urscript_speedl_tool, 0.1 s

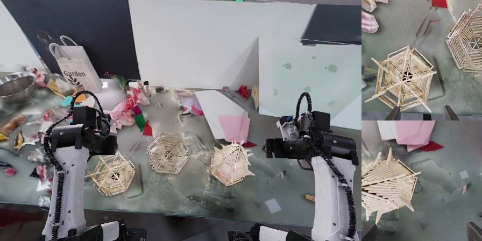R 382 548 320, 2 88 47, 100 -1 -3, 94. L -268 568 333, 2 91 41, 100 -2 -1, 45. Camera 849, 2 77 64, 100 -2 0

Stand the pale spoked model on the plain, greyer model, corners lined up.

speedl(in_tool([0.000, 0.000, 0.000, 0.00, 0.00, 0.00]), a=5) # right
rq_move(0) # right
speedl(in_tool([-0.066, -0.006, 0.049, 0.30, -0.04, -0.55]), a=5) # left
rq_move(169) # left
